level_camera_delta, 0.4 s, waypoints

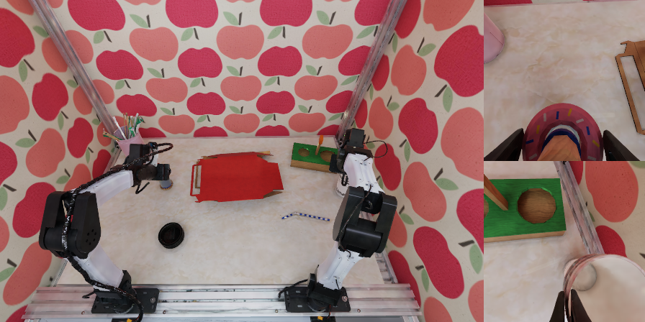R 380 714 561, 27 84 47, 93 -11 -34, 5. L -356 757 593, 5 76 65, 100 0 -7, 73. Camera 861, -1 76 65, 100 2 0

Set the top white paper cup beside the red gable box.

R490377495501497499495 L500500500500500500495
